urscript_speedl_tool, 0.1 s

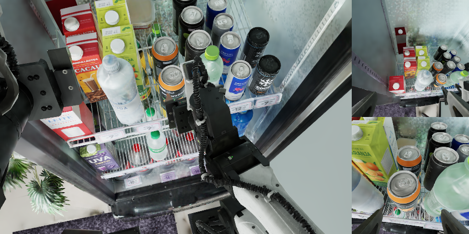R 24 656 312, -29 52 81, 95 2 32, 78. L -187 361 216, -9 54 84, 99 -5 14, 94. Camera 1210, 0 93 36, 100 0 0

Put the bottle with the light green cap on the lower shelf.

speedl(in_tool([0.043, 0.088, -0.029, 0.01, 0.09, -0.03]), a=5) # right
rq_move(41) # right
speedl(in_tool([0.000, 0.000, 0.000, 0.00, 0.00, 0.00]), a=5) # left
rq_move(0) # left
